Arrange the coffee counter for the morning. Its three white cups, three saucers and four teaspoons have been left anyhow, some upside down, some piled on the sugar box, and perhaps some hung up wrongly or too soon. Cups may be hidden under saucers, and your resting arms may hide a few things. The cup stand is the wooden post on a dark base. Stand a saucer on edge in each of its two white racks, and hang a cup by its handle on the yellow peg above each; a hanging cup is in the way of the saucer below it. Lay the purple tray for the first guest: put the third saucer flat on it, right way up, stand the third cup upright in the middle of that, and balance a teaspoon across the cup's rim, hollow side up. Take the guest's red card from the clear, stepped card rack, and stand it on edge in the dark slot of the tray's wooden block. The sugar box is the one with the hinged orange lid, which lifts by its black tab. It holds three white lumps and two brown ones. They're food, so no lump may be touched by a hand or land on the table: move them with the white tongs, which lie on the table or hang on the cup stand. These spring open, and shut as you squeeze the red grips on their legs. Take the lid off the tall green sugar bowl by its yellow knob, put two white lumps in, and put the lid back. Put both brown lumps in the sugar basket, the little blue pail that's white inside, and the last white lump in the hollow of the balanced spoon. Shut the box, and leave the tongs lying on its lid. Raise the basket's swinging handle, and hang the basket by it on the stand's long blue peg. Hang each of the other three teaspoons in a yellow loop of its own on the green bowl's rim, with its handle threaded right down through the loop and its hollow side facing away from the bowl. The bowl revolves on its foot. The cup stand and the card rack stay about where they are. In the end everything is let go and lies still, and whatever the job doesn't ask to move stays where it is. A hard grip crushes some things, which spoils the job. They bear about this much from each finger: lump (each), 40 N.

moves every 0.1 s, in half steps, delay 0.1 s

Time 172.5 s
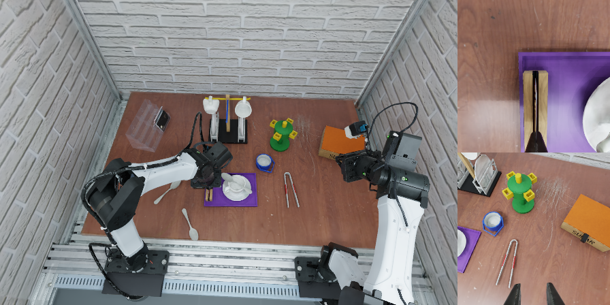C557 R582661353482570569597500526024 L481721359502597524600498498000

R514524517497510499510 L500502500500500500514
R527548531497518499510 L500502500500500500514
R553582561500534500506 L500500500500500500511
R573604584503546501500
R586604605508554499500 L496490493499500503500
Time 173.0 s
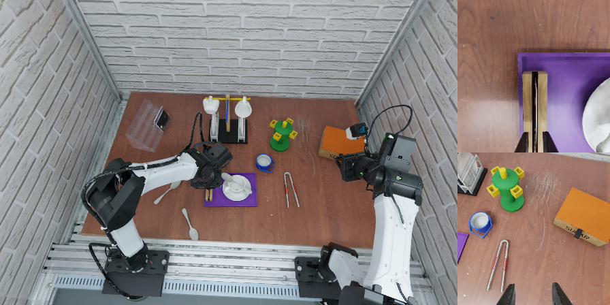C557 R587669356490572569599499516033 L481721359502597524600498498013

R594594617516558497500 L491480486497500505500
R591594614518556496500 L489462480497500505500
R586594605516554497500 L491446478
R574596594512550498500 L496418487504500499500
R567604585506546500500 L501398497511502494500
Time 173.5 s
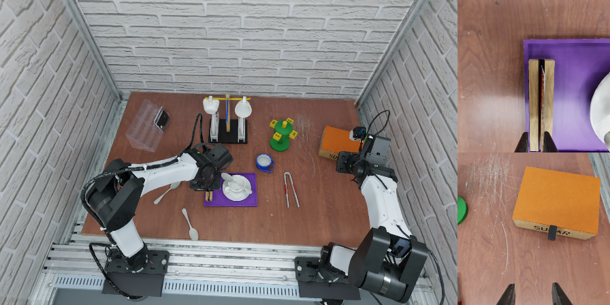C557 R602696372511576564599500484033 L480720356500598521600501498013

R547592562503534501500 L470392499517510494500
R531578543501524502500 L437400495520520498500
R514538525504514499500 L398404489525528500500
R505514515506508498500 L370410489528530503500
R498502507506506498500 L362412490531534505500
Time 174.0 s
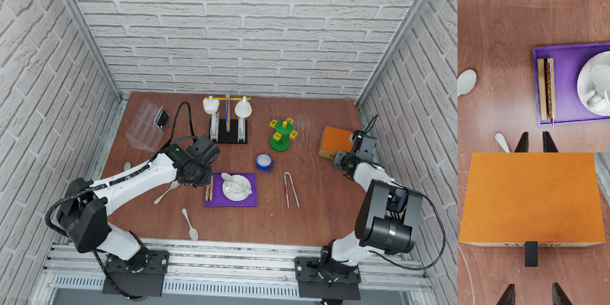C557 R610713381520578559595500468033 L472702355508595531599495490013

R495502504 L370410489532538502500
R494506502 L388408492532540500500
R494506500 L403408493533540498500
R495508497 L425408497532542496500
R497508497 L440404503534542495500
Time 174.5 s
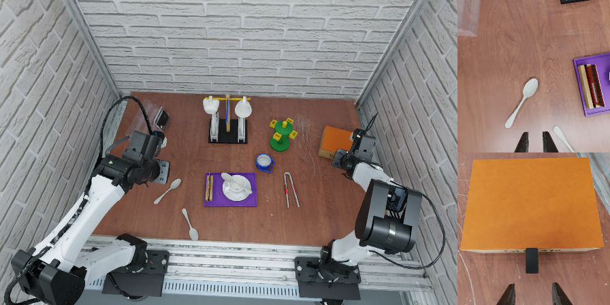C557 R610712382522577560594500466033 L445685354514586549598496479013

R499506496 L454396508536540495500
L460388513540538493500
L458396513537526497500
L454406513533514498500
L478432509525514500500
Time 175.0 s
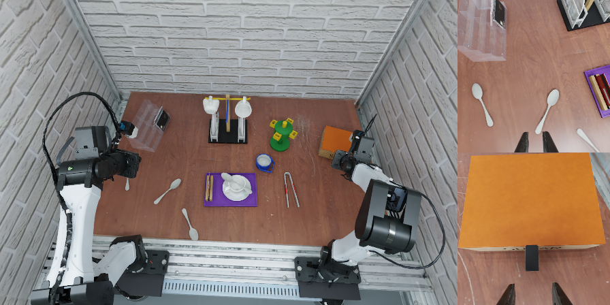C557 R610713381522577560594500465033 L429671356520577561596497471013

L497450505519514500500
L514466504513514500500
L514468504513512500500
L509466503513510502500
L508464504515508501500
